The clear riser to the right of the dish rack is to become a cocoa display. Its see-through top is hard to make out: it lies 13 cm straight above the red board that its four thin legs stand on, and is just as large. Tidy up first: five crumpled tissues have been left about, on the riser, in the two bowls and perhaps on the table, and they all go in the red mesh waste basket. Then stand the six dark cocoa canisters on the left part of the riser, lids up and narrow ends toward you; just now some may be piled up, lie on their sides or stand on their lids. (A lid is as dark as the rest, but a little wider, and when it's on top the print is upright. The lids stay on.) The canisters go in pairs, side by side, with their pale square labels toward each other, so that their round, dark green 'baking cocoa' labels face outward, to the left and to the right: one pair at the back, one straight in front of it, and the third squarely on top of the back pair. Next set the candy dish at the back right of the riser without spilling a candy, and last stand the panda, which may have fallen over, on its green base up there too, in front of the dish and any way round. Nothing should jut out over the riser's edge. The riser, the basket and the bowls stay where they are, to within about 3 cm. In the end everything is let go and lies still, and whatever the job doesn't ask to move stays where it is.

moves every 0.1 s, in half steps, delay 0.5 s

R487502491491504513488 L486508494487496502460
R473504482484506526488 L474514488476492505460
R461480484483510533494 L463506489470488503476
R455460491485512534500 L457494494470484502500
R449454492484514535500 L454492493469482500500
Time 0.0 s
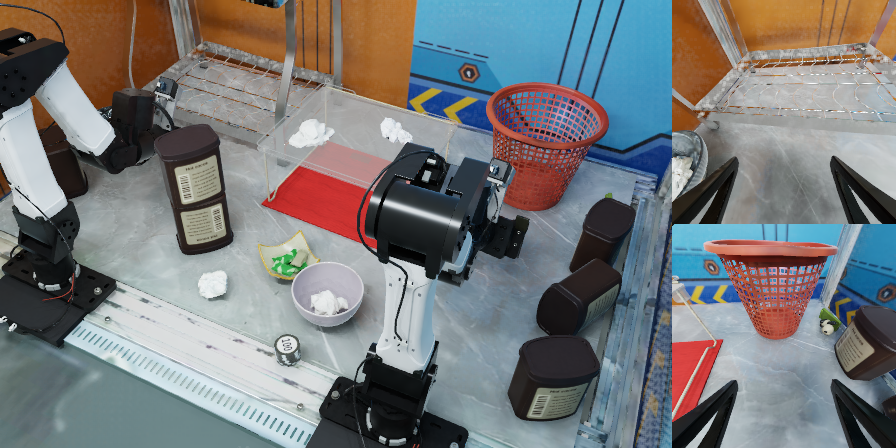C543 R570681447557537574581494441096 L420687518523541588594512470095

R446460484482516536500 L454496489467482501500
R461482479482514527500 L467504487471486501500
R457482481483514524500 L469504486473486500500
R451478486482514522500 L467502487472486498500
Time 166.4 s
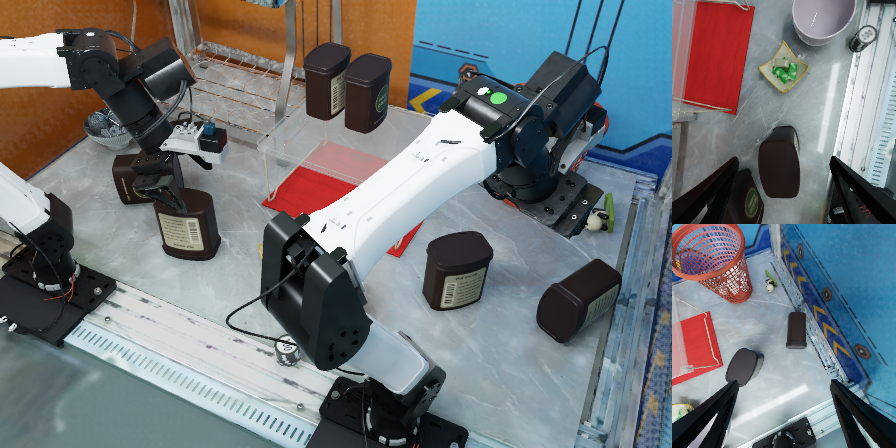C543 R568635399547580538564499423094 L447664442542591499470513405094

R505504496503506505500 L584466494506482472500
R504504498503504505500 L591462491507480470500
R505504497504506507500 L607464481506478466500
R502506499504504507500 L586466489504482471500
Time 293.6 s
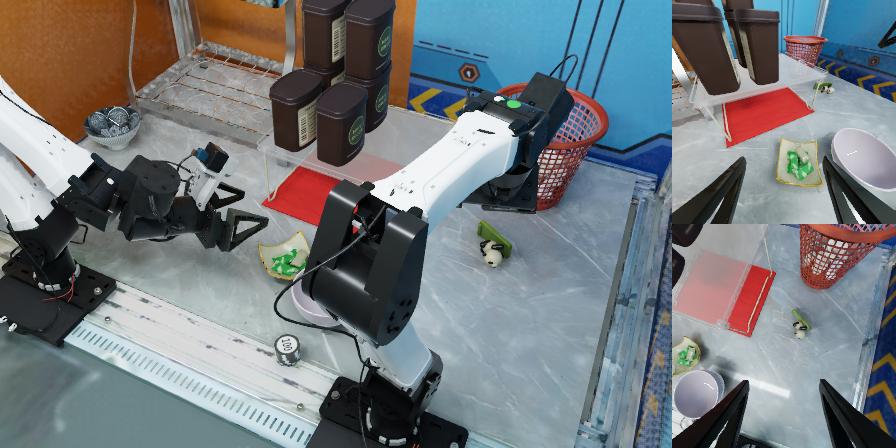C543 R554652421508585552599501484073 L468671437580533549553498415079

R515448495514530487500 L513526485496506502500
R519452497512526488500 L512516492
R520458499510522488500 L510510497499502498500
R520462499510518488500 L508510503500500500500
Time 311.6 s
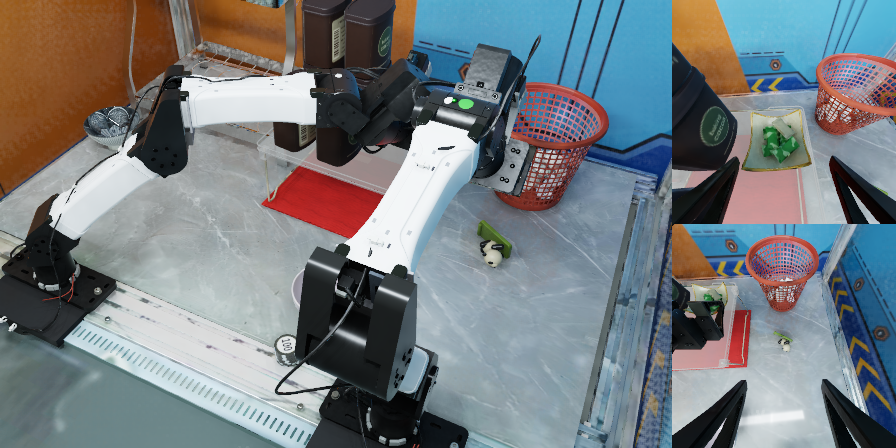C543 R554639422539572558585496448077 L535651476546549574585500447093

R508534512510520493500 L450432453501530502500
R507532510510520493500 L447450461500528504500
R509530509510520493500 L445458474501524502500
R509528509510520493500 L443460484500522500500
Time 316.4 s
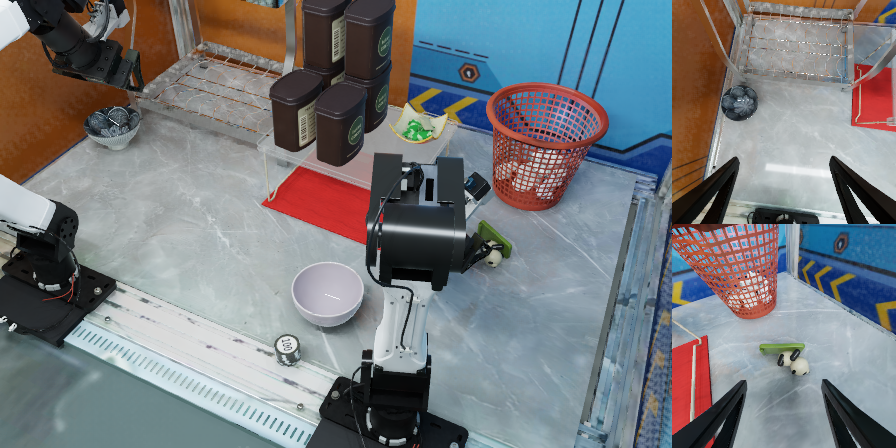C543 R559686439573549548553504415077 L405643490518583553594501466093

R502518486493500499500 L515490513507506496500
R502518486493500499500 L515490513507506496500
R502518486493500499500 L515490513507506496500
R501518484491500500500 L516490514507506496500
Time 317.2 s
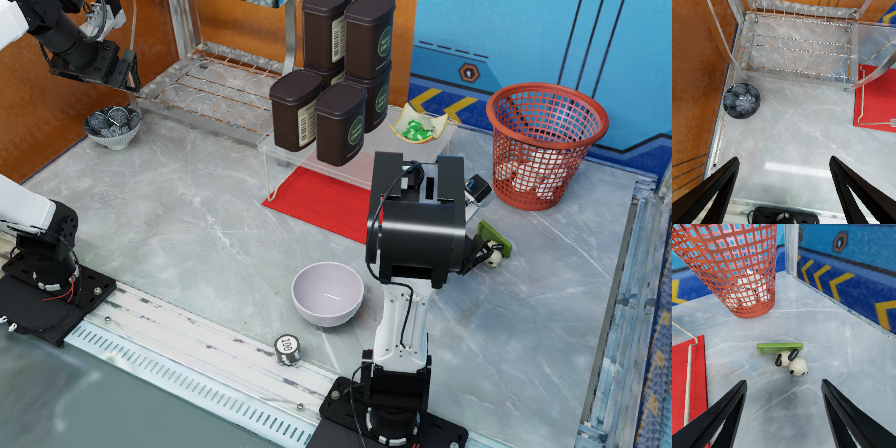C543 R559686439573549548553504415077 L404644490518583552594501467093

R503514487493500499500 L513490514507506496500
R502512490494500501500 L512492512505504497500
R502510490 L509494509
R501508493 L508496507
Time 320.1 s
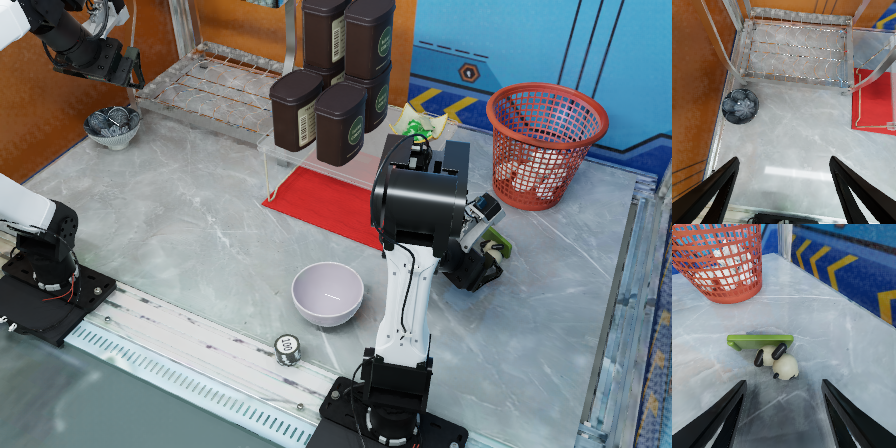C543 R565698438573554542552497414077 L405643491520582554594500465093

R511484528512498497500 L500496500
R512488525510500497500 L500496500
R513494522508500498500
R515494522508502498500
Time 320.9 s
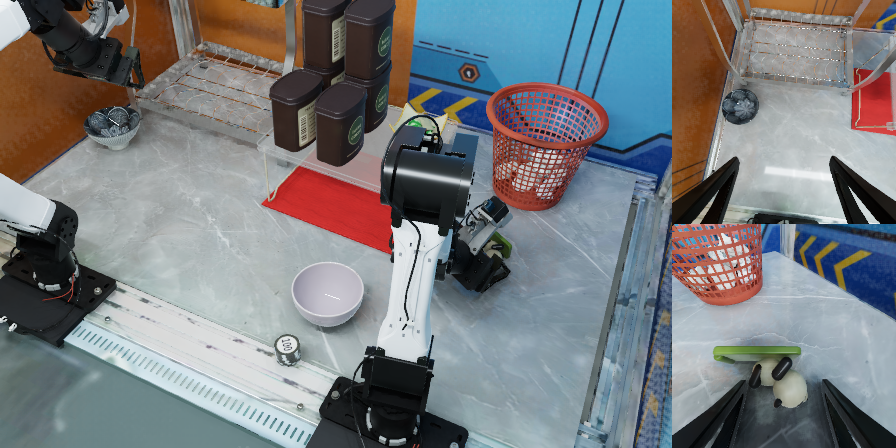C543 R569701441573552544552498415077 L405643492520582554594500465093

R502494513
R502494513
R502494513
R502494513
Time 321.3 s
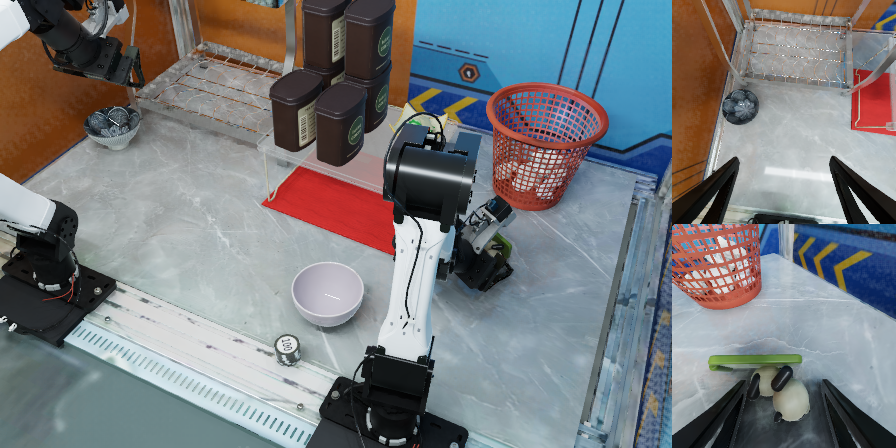C543 R571701442574552544552499414077 L405642492520582554594500465093

R502494513
R502494513
R503494510
R501494506
R502494504
R502494504
R502494504
R502494504
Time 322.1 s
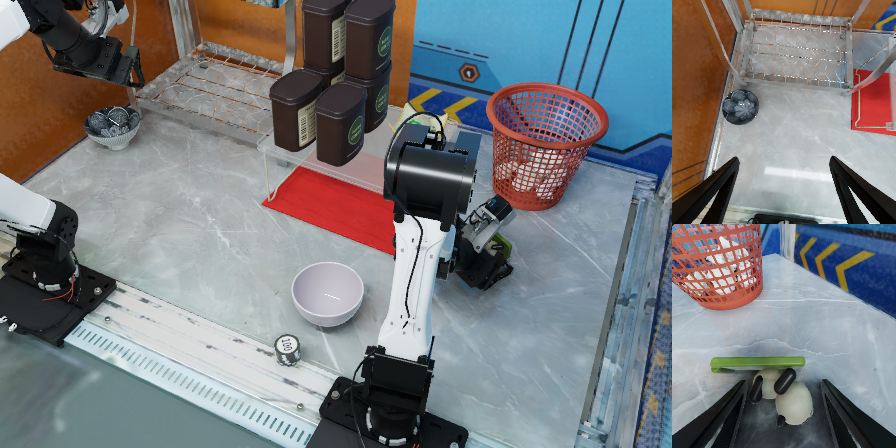C543 R571701443573552544552500415077 L405642492520581554594500465093

R502494504
R502494504
R502494504
R502494504
R502494504
R502496504
R501496502
R501496502
R503498501502500499460
R501498502500500500460
R500500500500500500460
R500500500500500500460
R502500499500500500460
R502500499500502500460
hold
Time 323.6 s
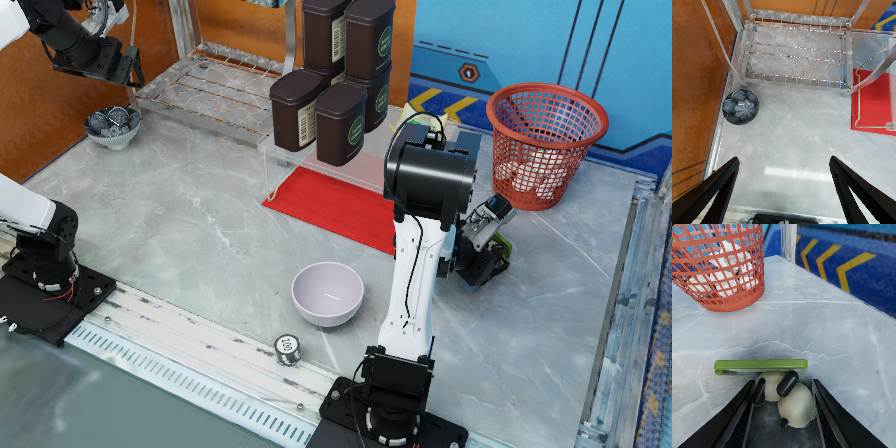C543 R571701444573551545552500415054 L405642492520581554594500465093

hold
R496486491494502505490
R491474482487502511490
R480446481493500526490
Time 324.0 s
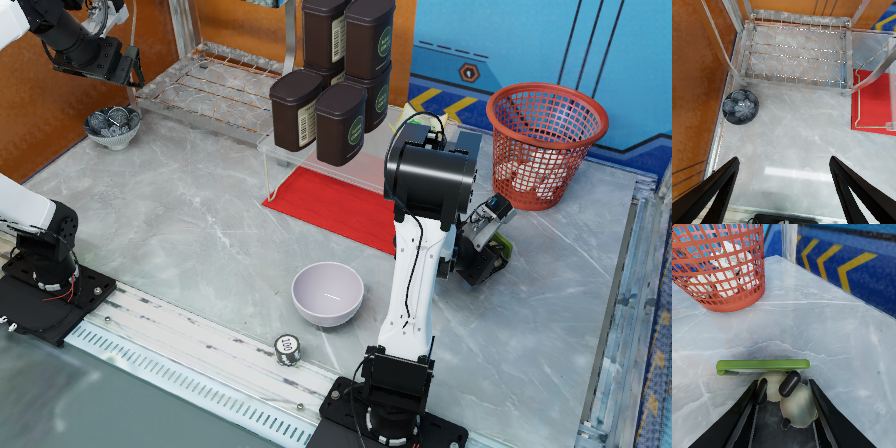C543 R571701444573551545553501415050 L405642492520581554594500465093

R469424486502502537490
R458418492509502549490
R445428493509502556490
R439448490505504560490
R434458488502504564490
R432460489502506564490
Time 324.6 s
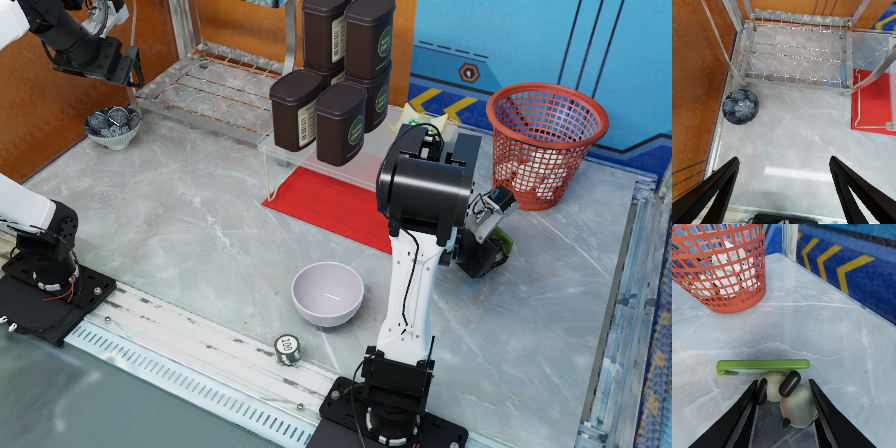C543 R570695443570556545553501415050 L405642491520581554594500465093

R430454490502508564490
R430452490502510564490
R431450491501512562490
R431450491500512563490
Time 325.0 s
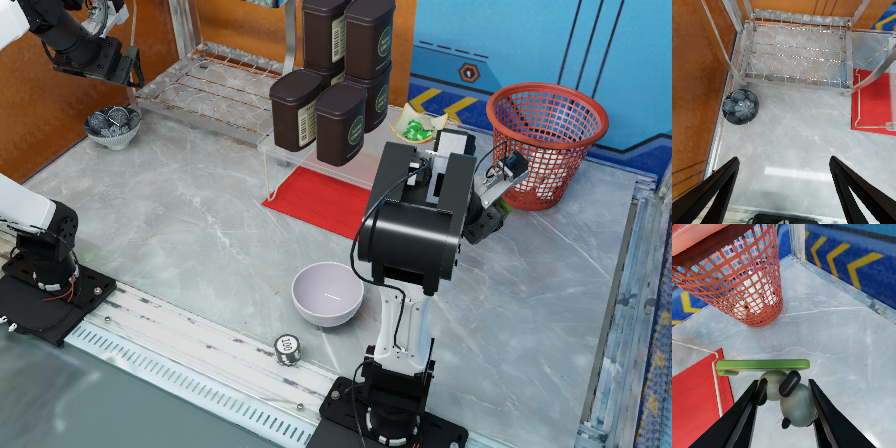C543 R564679446556565551551521416050 L405642491520581554594500465093

R431452491497514562490
R432456493494516561490
R434466492491516563490
R433474491488516562490
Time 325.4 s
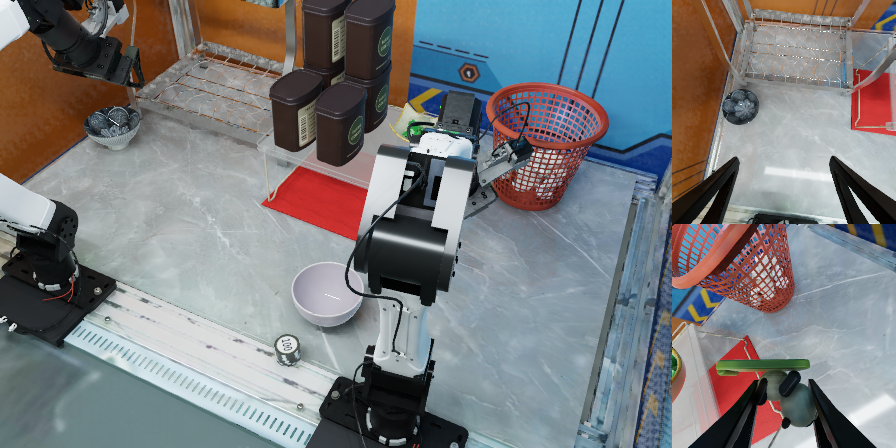C543 R556670448537577552540537416050 L405642491520581554594500465093

R434474492486516563490
R435474494485518561490
R436472496483520562490
R436476496483520560490
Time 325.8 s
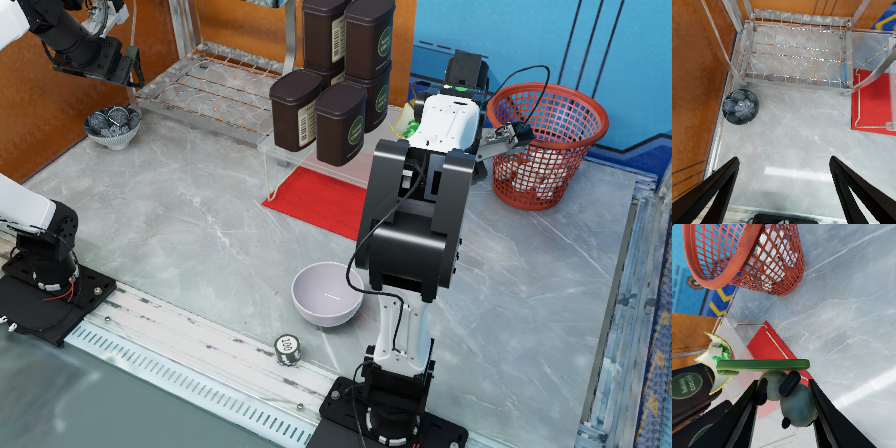C543 R549659451519583553524549416050 L405642491520581554594500465093

R434478497480520559490
R432482498478518560490
R433484500477518558490
R434488501475518559490
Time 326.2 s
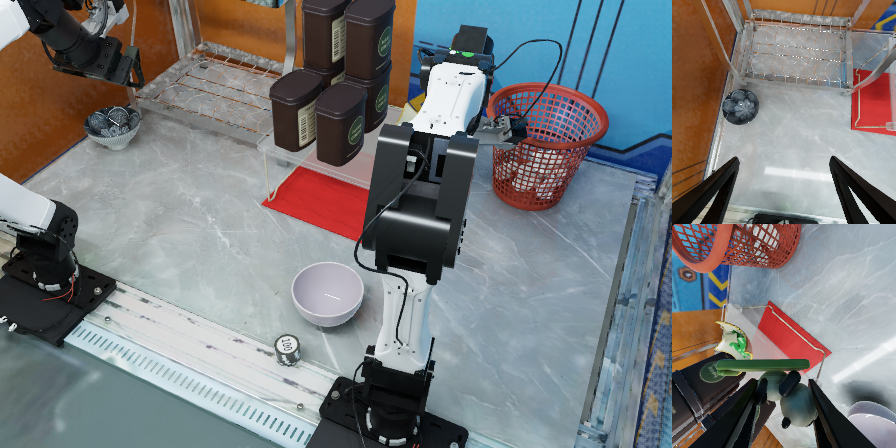C543 R541653453500587550505550413050 L405642491520581554594500465093

R434490501475518557490
R433494504473518558490
R432498507473518558490
R435506512474518555490
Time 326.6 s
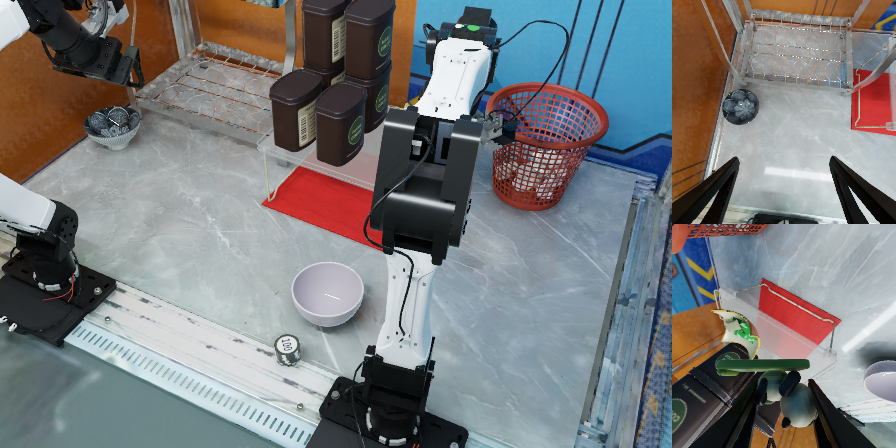C543 R535649456482587545484543411050 L405642491520581554594500465093

R438512515475516553490
R451530513477514545490
R461538508483512537490
R469540504485510529490
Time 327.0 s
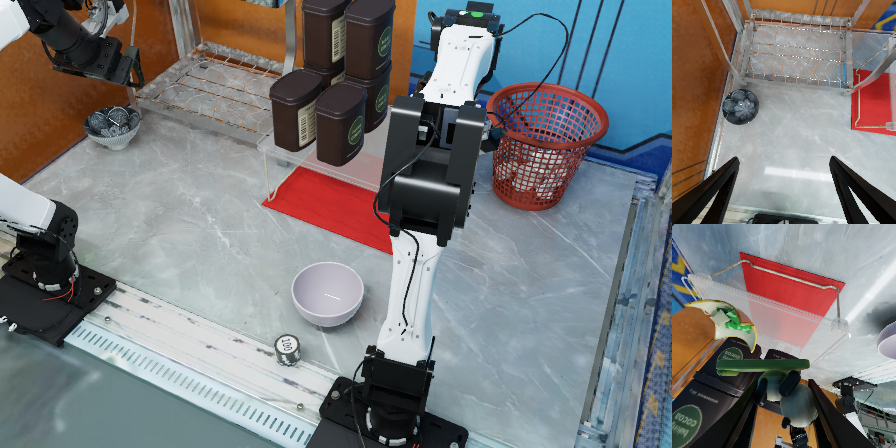C543 R529648460465584541467529410050 L405642491520581554594500465093

R473542495488506521490
R479536494491502513490
R482532491492500511490
R484526490493498508490
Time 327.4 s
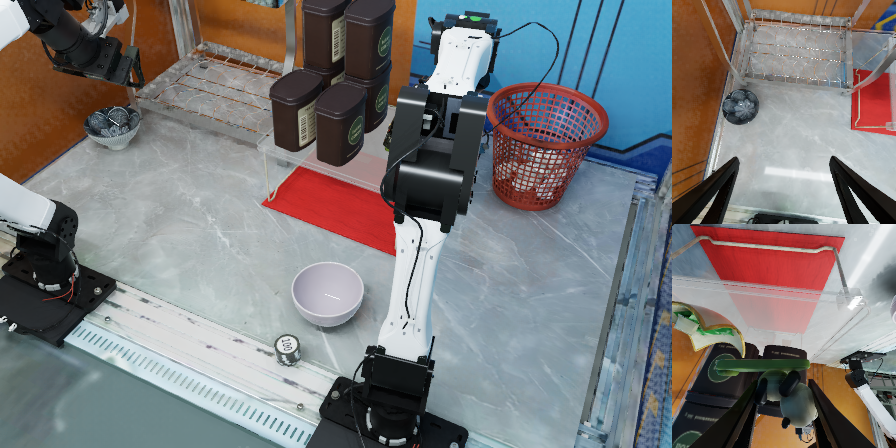C543 R524652464451579536455513412050 L405642491520581554594500465093

R483522488493498508490
R481524485491498509490
R482524482489498510490
R481526480487500511490
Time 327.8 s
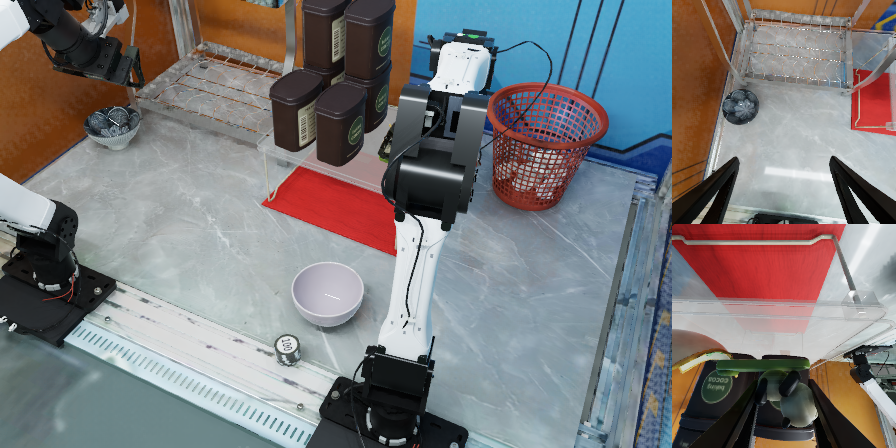C543 R523658465447577536451507413050 L405642491520581554594500465093

R481524480487500511490
R481520480489500510490
R482514482491498509490
R481510485491498509490
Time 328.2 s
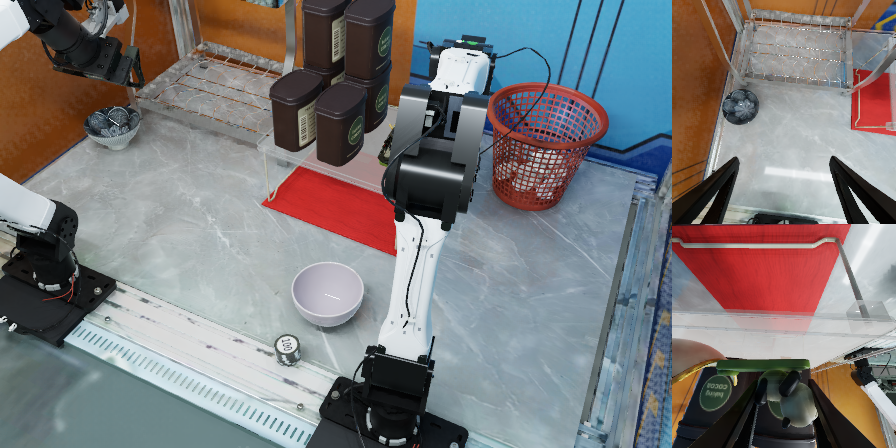C543 R523661465447577536451507413050 L405642491520581554594500465093

R481508485491498509490
R481508485491500509490
R481506485491500509490
R481508485491498509490
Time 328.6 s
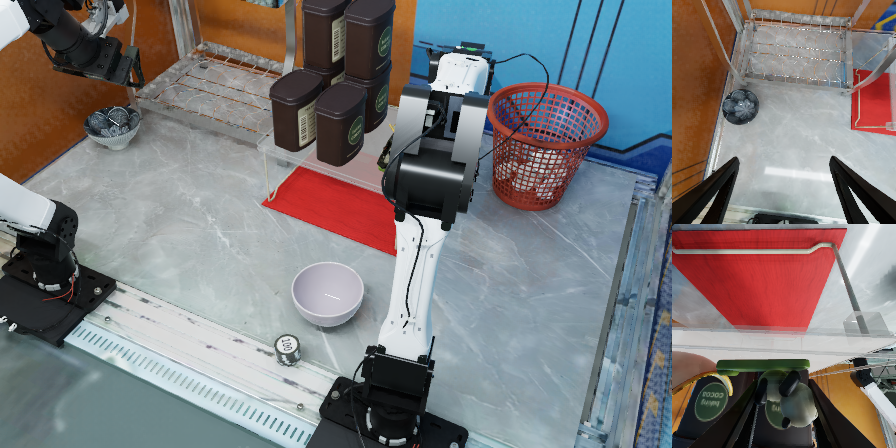C543 R523663464447577535451506413050 L405642491520581554594500465093

R482508482491498509490
R482508482491498509490
R482508482489498510490
R480508483489500510490
R482508482489500510490
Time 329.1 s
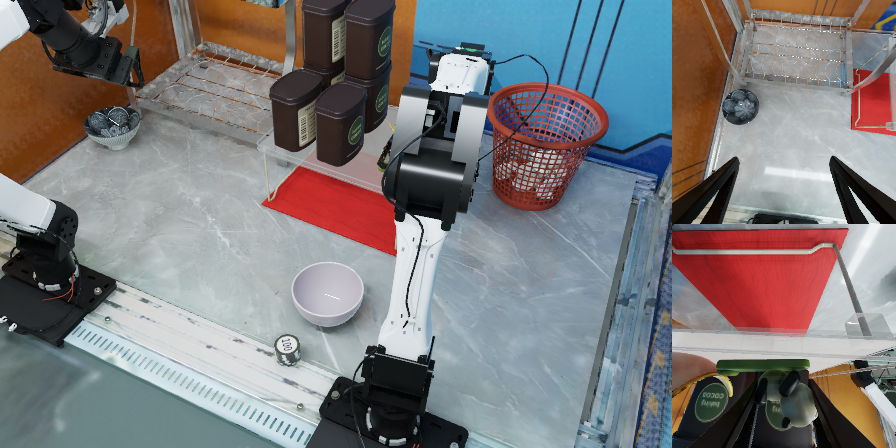C543 R523663464447577535451506413050 L405642491520581554594500465093

R482506482491498509490
R482506482491498509490
R482506482491498509490
R482506482489500510490
R480506483491500509490
R482506482491498509490
R482506482491498509490
R482506482491498509490
R482506482489500510490
R482506482489500510490
R482506482491498509490
R482506482491498509490
R480506483491498509490
R468514471482498513518
R456520457474498519518
R457520459474498519516
R461518461477498516500
R473504460478498515500
R482494453478496513500
R493474445478494513500
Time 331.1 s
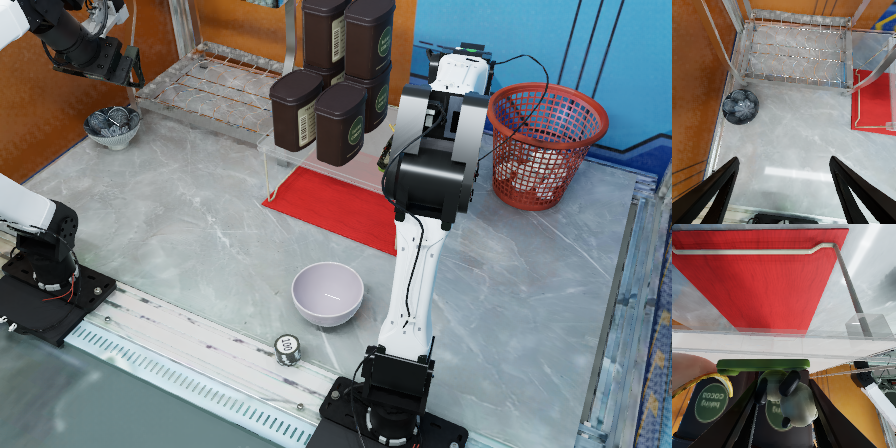C543 R522663464446577535451505413065 L405642491520581554594500465093

R505454446481494511500
R521434447493488504500
R529428446501482497500
R526440445508474489500
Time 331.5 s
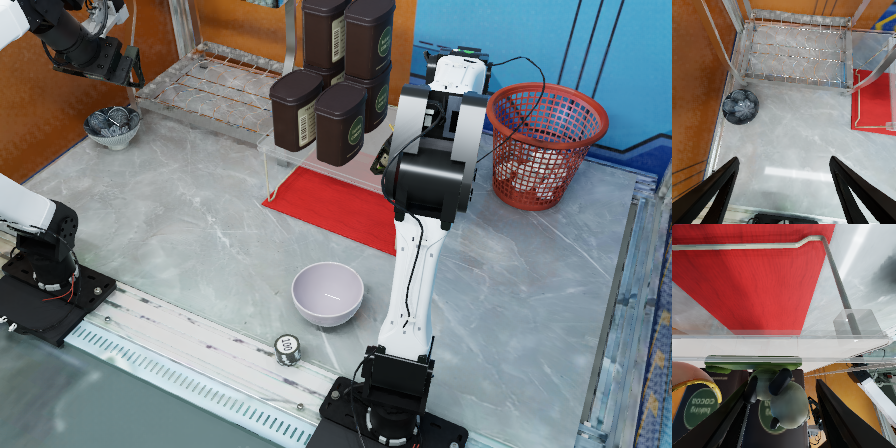C543 R520664462444577531452500412066 L405642491520581554594500465093

R523454446512470483500
R516470446514466475500
R516472446519466471500
R513470445522466467500
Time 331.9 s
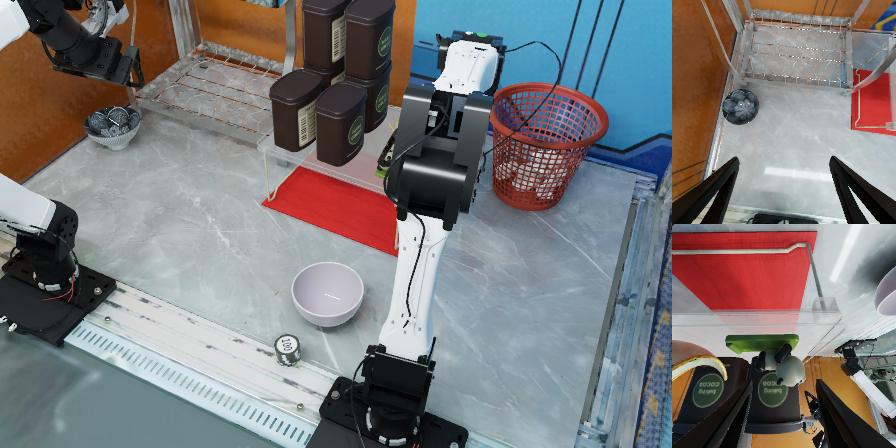C543 R524656459443577530454500411066 L405642491520581554594500465093

R515472444523466466500
R512482443521466465500
R513494445518466464500
R514498446517466463500
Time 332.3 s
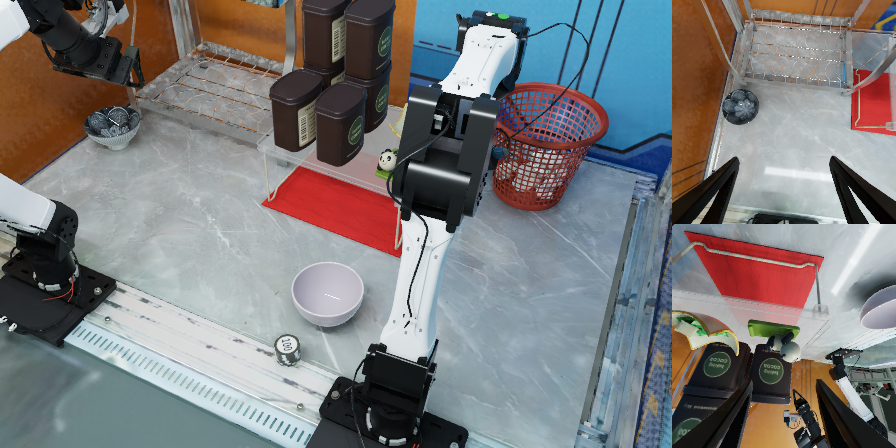C543 R529649456447579531466513407066 L405642491520581554594500465093

R514496451519466462500
R515496453518466460500
R515496453518466460500
R517498454517466458500
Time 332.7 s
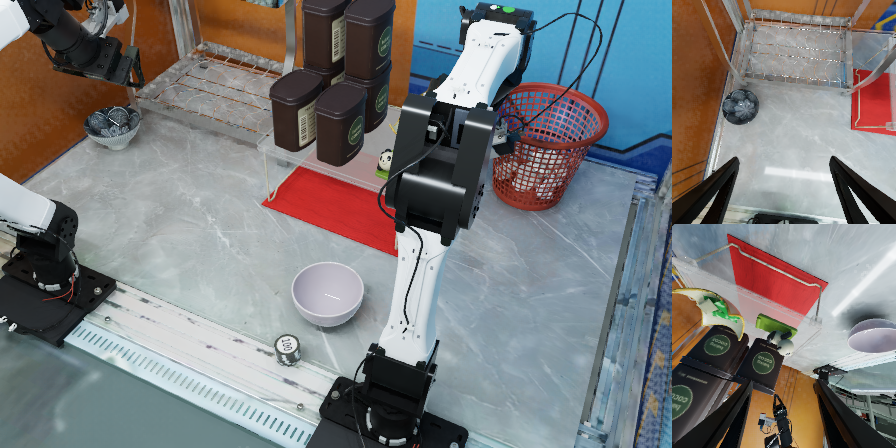C543 R533645451456582535483531407066 L405642491520581554594500465093

R517498454517466458500
R518498455515466457500
R518498455515466457500
R519500457514466455500
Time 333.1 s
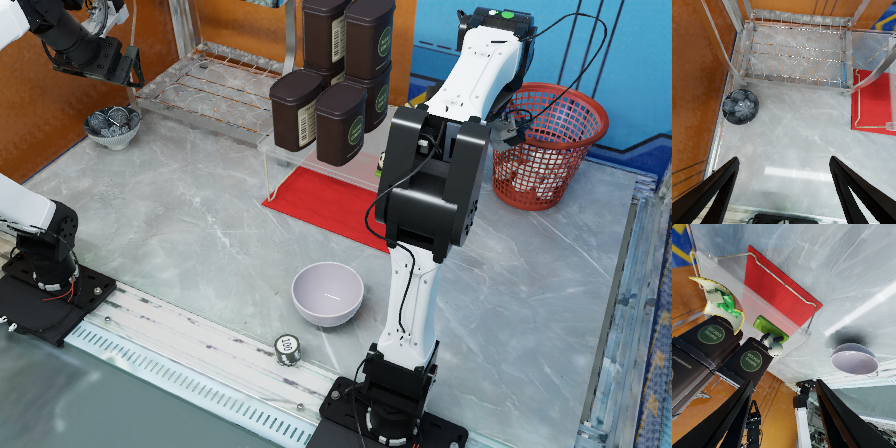C543 R535644444467586539507544410066 L405642491520581554594500465093

R518502455512466456500
R519498457511466454500
R521498461510466453500
R522496463509468451500
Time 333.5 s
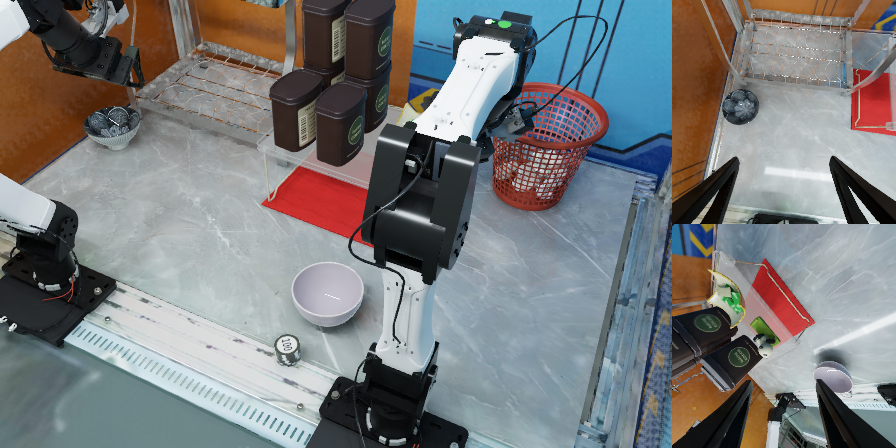C543 R538643439478587544530549418066 L405642491520581554594500465093

R524496463509468451500
R526494463507470450500
R529494464507472450500
R527492464506472448500
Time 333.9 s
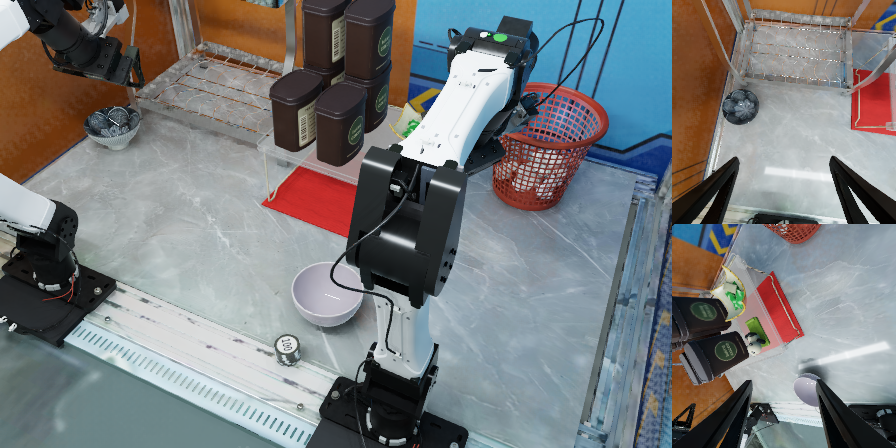C543 R541642434488587547549547426066 L405642491520581554594500465093

R530492465503472447500
R521494474501480462500
R520496477500482464500
R516500479499484467500
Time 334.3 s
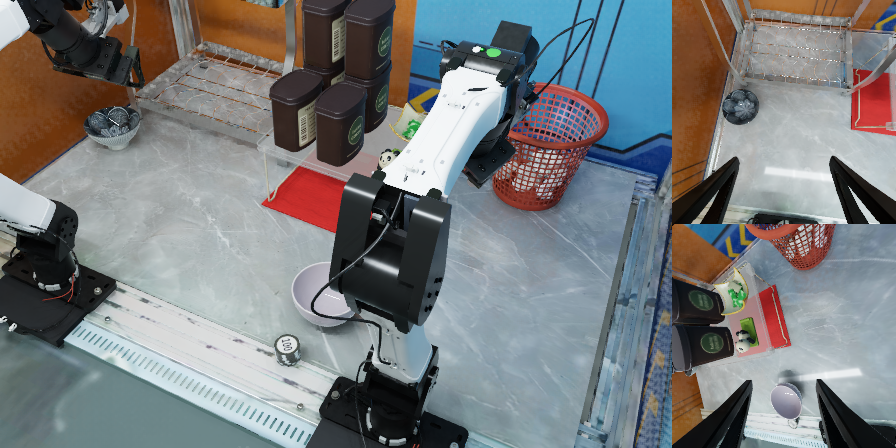C543 R544641430501585552568538438066 L405642491520581554594500465093

R515500477499486467500
R513498480498490474500
R511496481500492478500
R511500481499494480500
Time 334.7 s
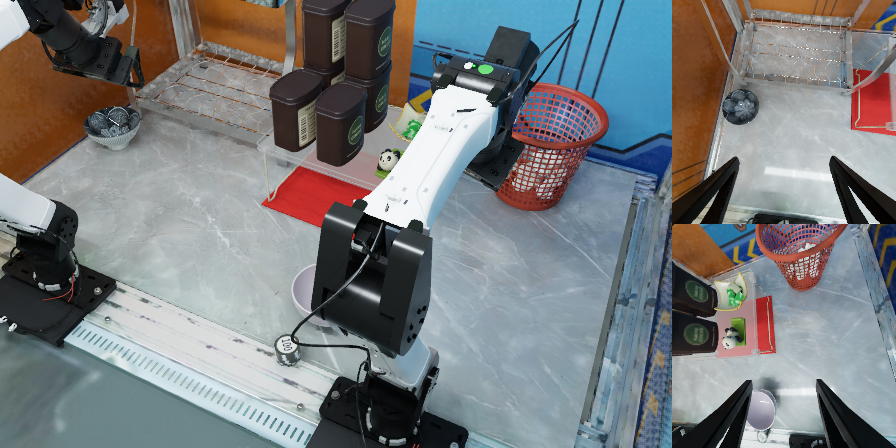C543 R548639425513582556582523447066 L405642491520581554594500465093

R509502478499494480500
R508500476499494480500
R506500481499496485500
R504502489499498489500
